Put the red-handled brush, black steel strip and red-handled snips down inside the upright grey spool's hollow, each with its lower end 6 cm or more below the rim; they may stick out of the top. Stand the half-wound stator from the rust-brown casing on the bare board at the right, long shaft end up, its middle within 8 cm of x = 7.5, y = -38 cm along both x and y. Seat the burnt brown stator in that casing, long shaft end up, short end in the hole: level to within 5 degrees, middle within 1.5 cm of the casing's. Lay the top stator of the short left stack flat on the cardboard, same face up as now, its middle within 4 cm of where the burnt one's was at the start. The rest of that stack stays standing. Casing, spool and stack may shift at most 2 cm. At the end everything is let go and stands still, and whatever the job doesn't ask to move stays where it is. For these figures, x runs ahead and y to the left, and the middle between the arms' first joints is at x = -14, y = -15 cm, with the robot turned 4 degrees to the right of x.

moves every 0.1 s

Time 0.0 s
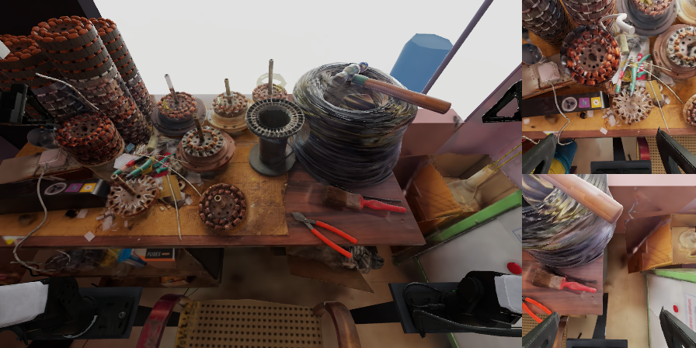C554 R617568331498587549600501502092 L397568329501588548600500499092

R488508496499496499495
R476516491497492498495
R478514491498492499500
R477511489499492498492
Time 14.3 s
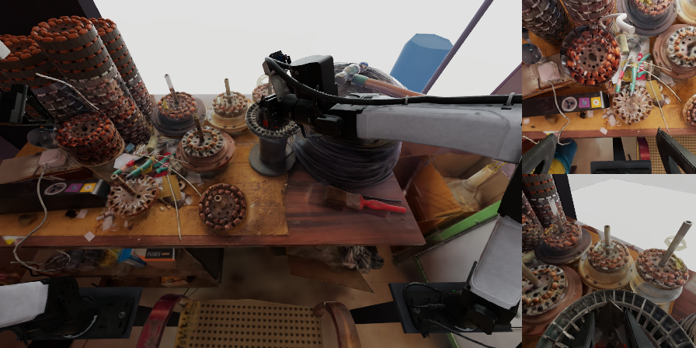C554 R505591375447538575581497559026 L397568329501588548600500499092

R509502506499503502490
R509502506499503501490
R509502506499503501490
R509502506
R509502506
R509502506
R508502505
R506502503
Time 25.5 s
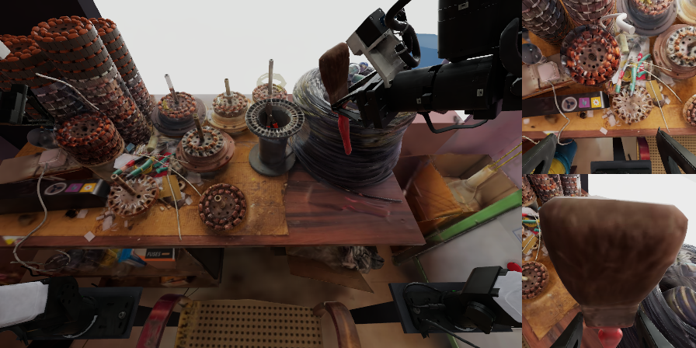C554 R540564340447554565570483570047 L397568329501588548600500499092

R471470524506507516490
R470470525507507515490
R469469526507506515490
R478475517505505512490
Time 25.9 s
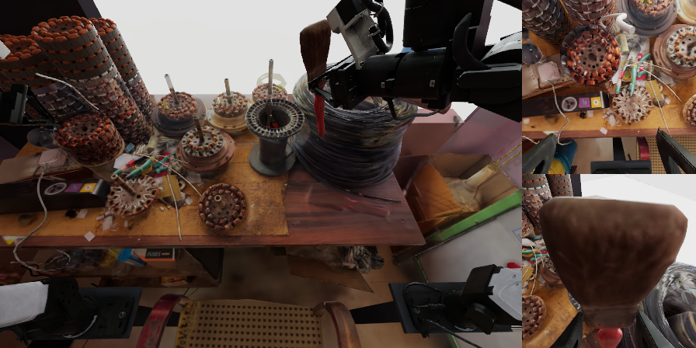C554 R530560350445542572576488564047 L397568329501588548600500499092

R479474518505505512490
R477471519506505513490
R474470520507504513490
R478475516505504511490
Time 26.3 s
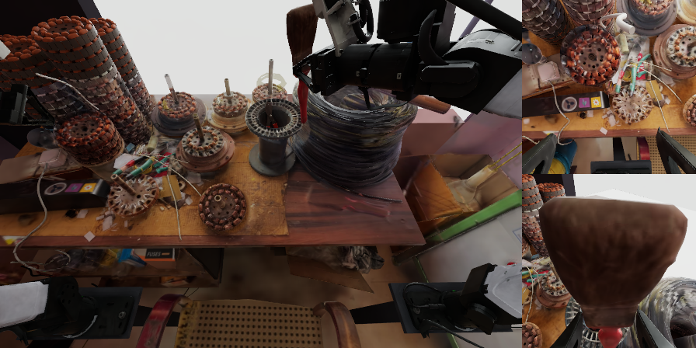C554 R523557358445534577579492560047 L397568329501588548600500499092

R484478509504503509490
R487476507504502509490
R488475506505502509490
R487475506505502509490
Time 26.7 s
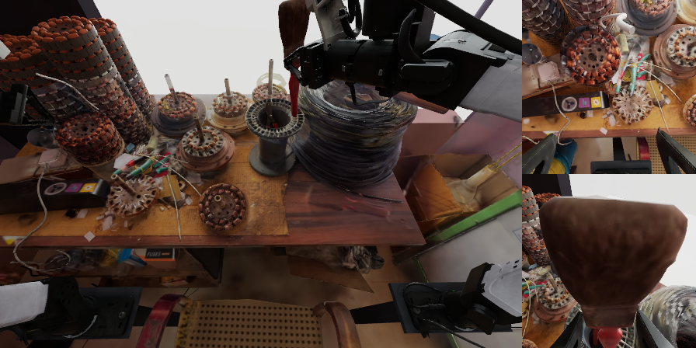C554 R519555362446529579581493558047 L397568329501588548600500499092

R488478505504501508490
R489479504503501508490
R490478503503501508490
R490478502504501508490
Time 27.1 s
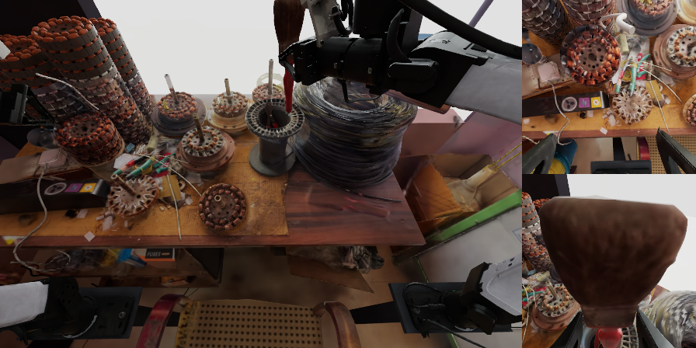C554 R517554364446527580582495557047 L397568329501588548600500499092

R490477502504501508490
R491479500503501507490
R493480498503501506490
R494480497503500506490
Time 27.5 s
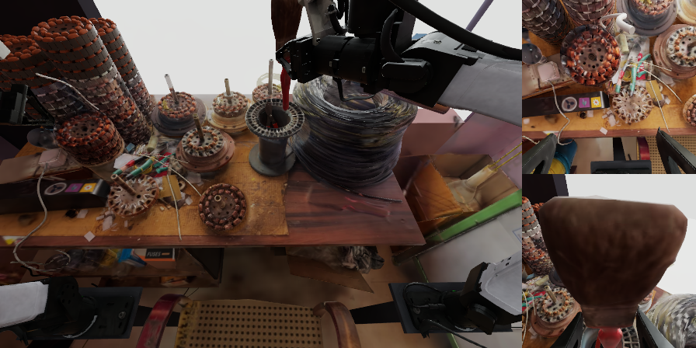C554 R516554366446526580582495557047 L397568329501588548600500499092

R495480497503500506490
R495481497502500506490
R495481497502500506490
R495481497502500506490
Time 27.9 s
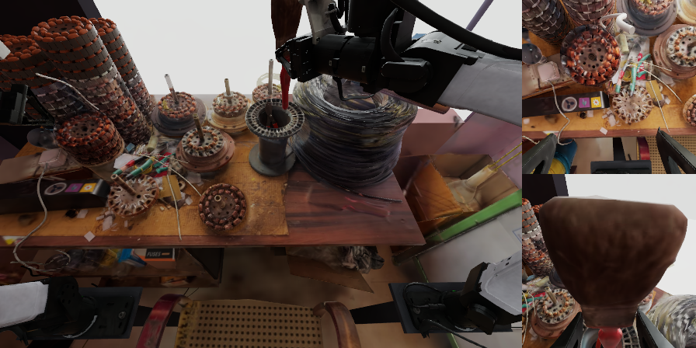C554 R515554366446525580582495556047 L397568329501588548600500499092

R495482496502500505490
R495482496502500505490
R495482496502500505490
R495483496502500505490
